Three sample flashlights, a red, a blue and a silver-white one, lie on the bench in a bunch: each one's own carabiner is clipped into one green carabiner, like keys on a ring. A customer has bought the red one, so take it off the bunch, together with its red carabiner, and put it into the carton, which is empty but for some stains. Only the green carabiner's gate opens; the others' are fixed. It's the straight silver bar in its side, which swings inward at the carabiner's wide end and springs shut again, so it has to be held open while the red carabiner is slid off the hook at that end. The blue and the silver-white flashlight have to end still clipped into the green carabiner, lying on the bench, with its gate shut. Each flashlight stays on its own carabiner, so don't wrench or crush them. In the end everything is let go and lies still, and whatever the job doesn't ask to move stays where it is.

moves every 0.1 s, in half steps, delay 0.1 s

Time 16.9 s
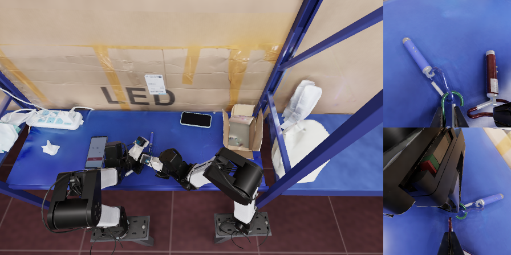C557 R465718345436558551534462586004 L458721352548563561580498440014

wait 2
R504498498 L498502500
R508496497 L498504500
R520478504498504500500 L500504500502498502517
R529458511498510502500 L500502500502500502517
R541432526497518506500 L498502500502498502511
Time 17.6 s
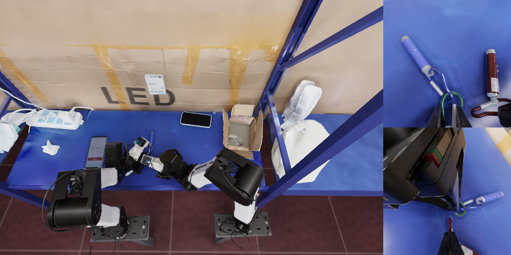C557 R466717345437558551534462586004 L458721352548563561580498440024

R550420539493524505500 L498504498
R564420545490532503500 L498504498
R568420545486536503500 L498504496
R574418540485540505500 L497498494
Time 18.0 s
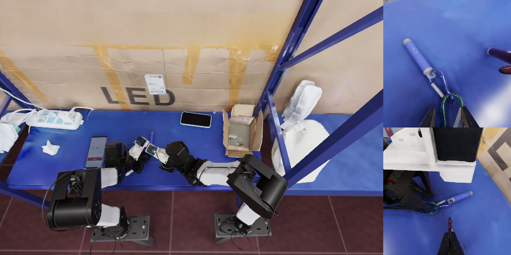C557 R473703350440555558546464581004 L458721353547563562580499440030

R583418533485544505500 L497494492
R596422524483548506500 L493474487
R602424521481552506500 L490460483498496500500
R607424519481554506500 L477442467496490500500
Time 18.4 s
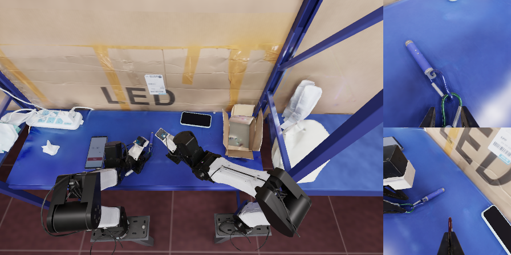C557 R484689356450554567564471571004 L458718352547562563580500440030

R609424517481556508500 L466434456494484499500
R611426514481556508500 L457430445492478499500
R615428512481556508500 L456432437488476497500
R618438510481556508500 L464456440482478496500
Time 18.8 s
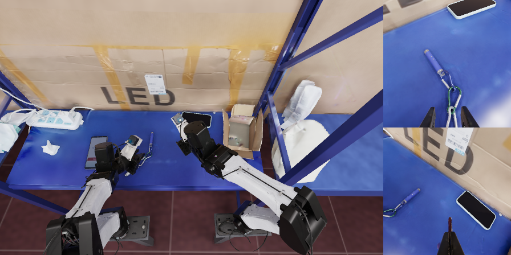C557 R499675359465556575582480553004 L453705348541558570584505447030

R620448508481554508500 L475476447480482496500
R622464507481554508500 L490498461479490494500
R624472505481554508500 L495508473482494496500
R626480505483552508500 L495504485488496497500
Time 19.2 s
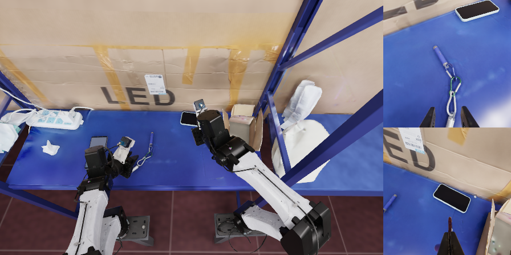C557 R516666363483560578595488530004 L449699342536560571588503453030

R628484505485550510500 L495498493492496497500
R634490506487548511500 L494494497
R634494506487544511500 L494492499
R620510505489536511500 L496492500
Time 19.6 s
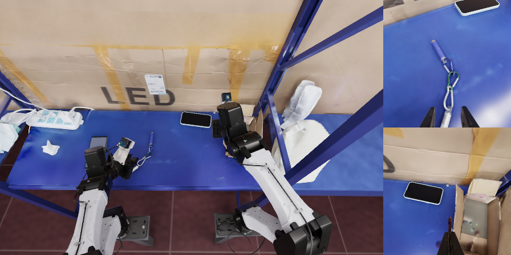C557 R538666366502565576600494502004 L449700341536563569589500454030

R606522505493528511500 L498496498
R576552504495516510500
R554580504495508506500
R526588503
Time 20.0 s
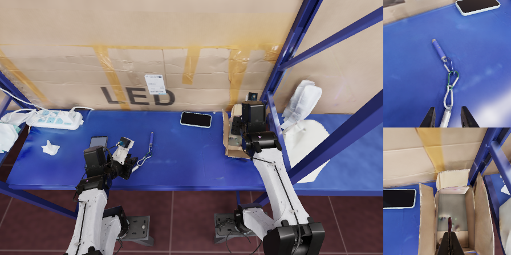C557 R557672366514569571598498482004 L449700341536563568589499454030

R513576509504496500500
R506544517508494501500
R506522519510496499500
R504500521510496499500
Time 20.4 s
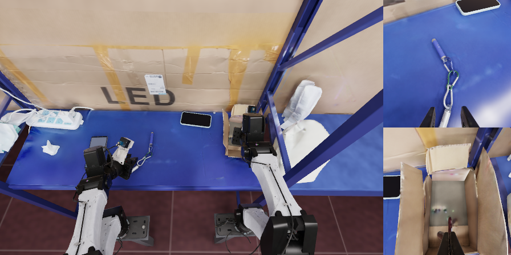C557 R560687365513572568598499482004 L449700341536564568589499455030

R503496514508496499500
R503496510504496498500
R503498506
R502498504
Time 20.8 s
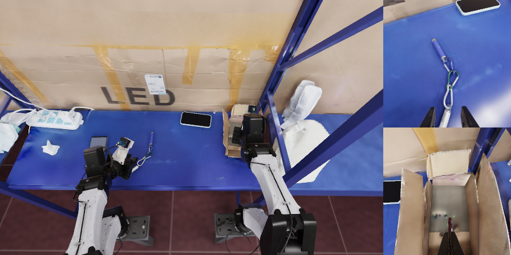C557 R560687367513569571598500482004 L449700341536564568589499455030

hold
hold
hold
hold
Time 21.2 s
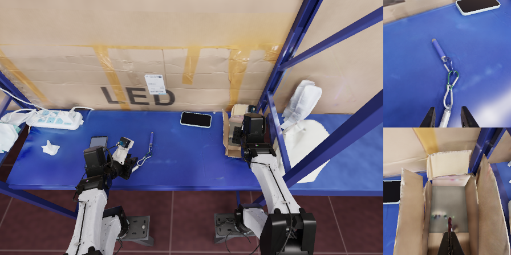C557 R560687367513569571599499483004 L449700341536564568589499455030

hold
hold
hold
hold
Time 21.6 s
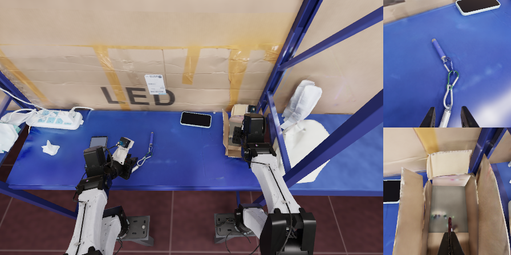C557 R560687367513569571599499484004 L449700341536564568589499455030

hold
hold
hold
hold
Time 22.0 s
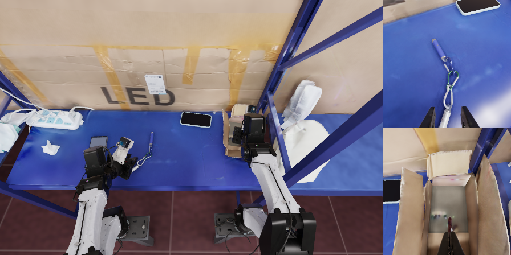C557 R560687367513569571599499484004 L449700341536564568589499455030

hold
hold
hold
hold
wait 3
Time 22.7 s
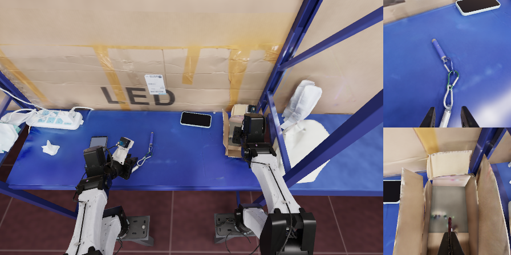C557 R560687367513569571599499484004 L449700341536563568589499455030

hold
hold
hold
hold
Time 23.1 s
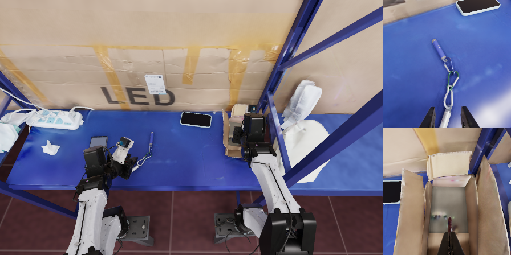C557 R560687367513569571599499484004 L449700341536563569589499455030

hold
hold
hold
hold
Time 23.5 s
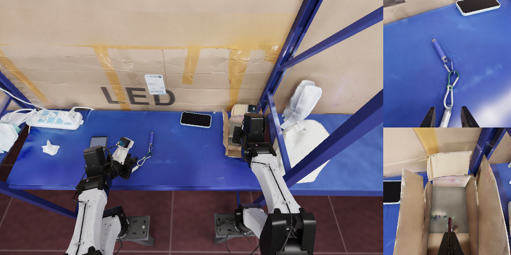C557 R560687367513569571599499484004 L449700341536563569589499455030

hold
hold
hold
hold
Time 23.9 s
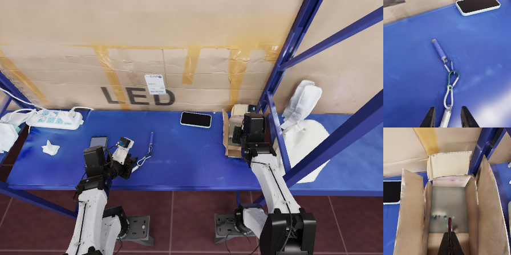C557 R560687367513569571599499484004 L449700341536563569589499455030

hold
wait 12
R499516492494500501500
R498530484486502503500
R497554472475502505500
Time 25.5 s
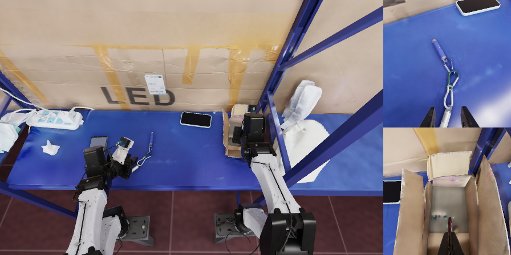C557 R560687367513569571599499484004 L449700341536563569589499455030

R496574461467504507500
R496576465469502507500
R497574470471502507500
R501562492471502507500
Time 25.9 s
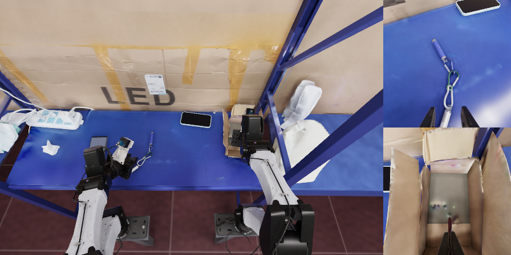C557 R560694364512577562599498484003 L449700341536563569589499455030

R507552513469502507500
R508538535467502507500
R509524549469502507500
R509530547465500506500
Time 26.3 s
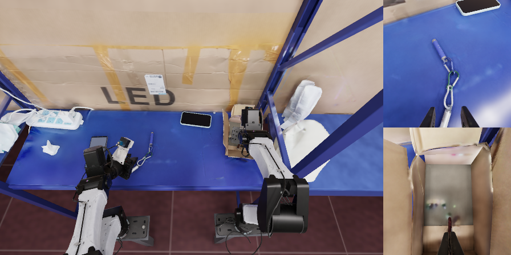C557 R561701370510586551598499482003 L449700341536563569589499455030

R510538543461500508500
R509548533461498508500
R506556523461498506500
R502554504465496504500
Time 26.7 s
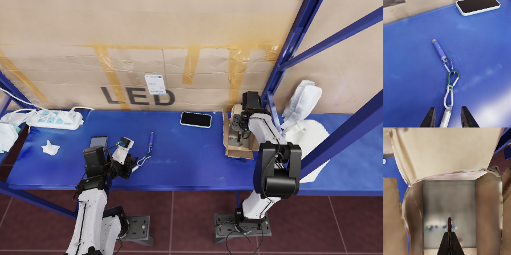C557 R563705382508592538598500481003 L449700341536563569589499455030

R500548496469496505500
R500532484477498504500
R500524478482498502500
R499520474486498501500
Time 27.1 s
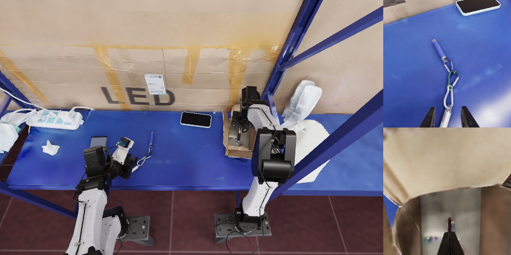C557 R564709386506595530598500482003 L449700341536563569589499455030

R499520474486498501500
R499520474486498501500
R499520474486498501500
R498518478488498501500
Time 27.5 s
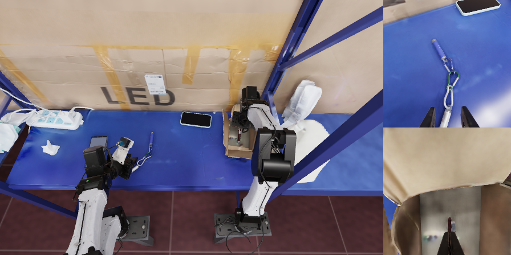C557 R563710385506596529598500482003 L449700341536563569589499455030

R498516482490498501500
R499514486494500501500
R499510488
R499510488
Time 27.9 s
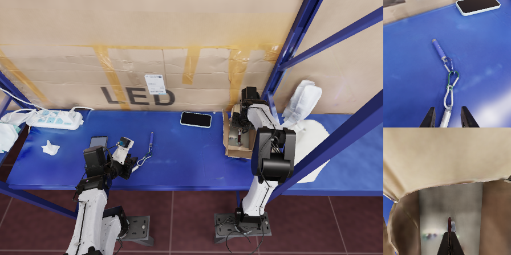C557 R563711384505596527599500483003 L449700341536563569589499455030

R499508490
R499508490
R499508492
R501506494
R500504496
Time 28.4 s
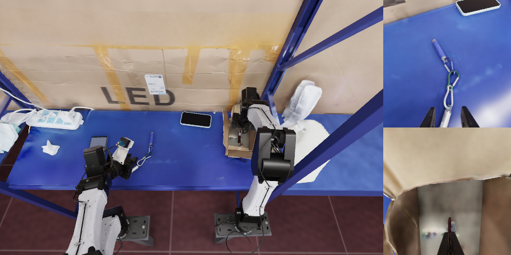C557 R563711383505596526598500483003 L449700341536563569589499455030

R500504498
hold
hold
hold
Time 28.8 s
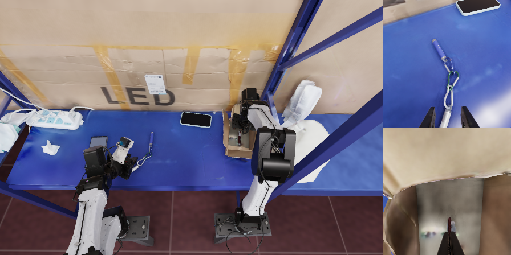C557 R563712383505597525598499483003 L449700341536563569589499455030

hold
hold
R500498502500500500524
R500498502500500500524
R500496504502500500515
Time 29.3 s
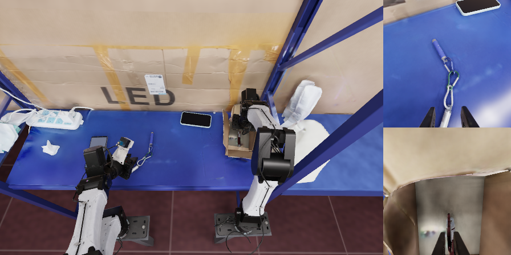C557 R563713381505597523598499483019 L449700341536563569589499455030

R501488512506500499500
R501486514508500499500
R501486514508500499500
R501474512510500499500
R499464508512500497500
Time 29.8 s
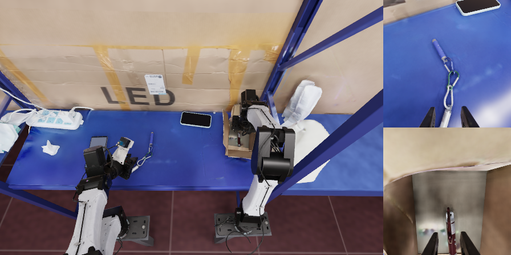C557 R563714381505598522598499483026 L449700341536563569589499455030

R498434498521500496500
R497408488527500495500
R497388474531500495500
R494382465533500493500
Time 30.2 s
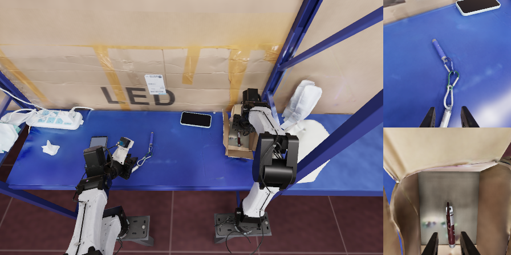C557 R563706380505595530598500483026 L449700341536563569589499455030

R491390455529500493500
R488400446525500493500
R491424455519502494500
R494446463513502495500
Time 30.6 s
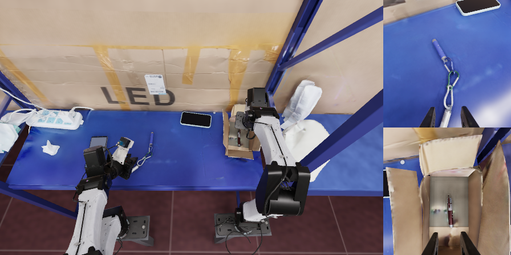C557 R562687374507588546599501484026 L449700341536563569589499455030

R498474478506504497500
R499492486
R499500492
R499498494
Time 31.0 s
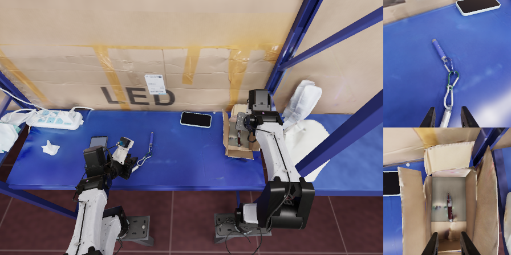C557 R561682371508587549599501483026 L449700341536563569589499455030

R498494496
R500494496
R500492498
R500496500
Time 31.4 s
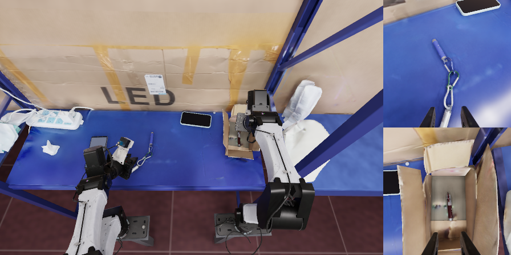C557 R561682370509586550598500482026 L449700341536563569589499455030

hold
hold
hold
hold
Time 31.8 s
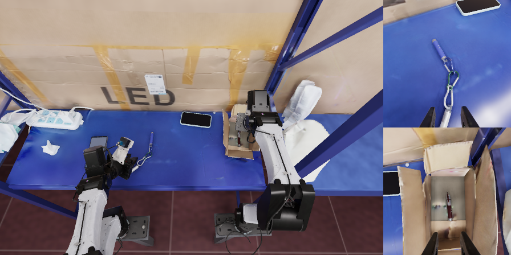C557 R561682370509586550598500482026 L449700341536563569589499455030

hold
hold
hold
hold
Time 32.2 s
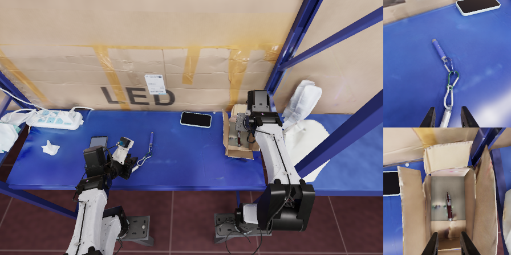C557 R561682370509586550598500482026 L449700341536563569589499455030

hold
hold
hold
hold
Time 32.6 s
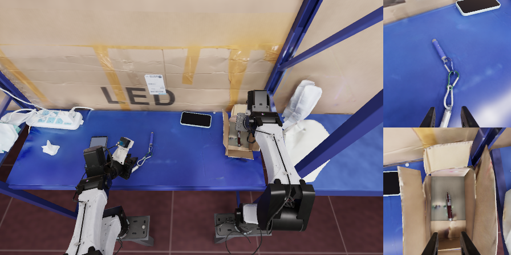C557 R561682370509586550598500482026 L449700341536563569589499455030

hold
hold
hold
hold
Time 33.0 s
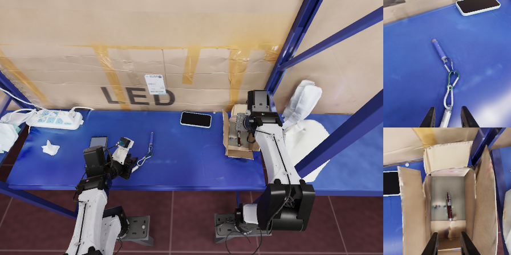C557 R561682370509586550598500482026 L449700341536563569589499455030

done
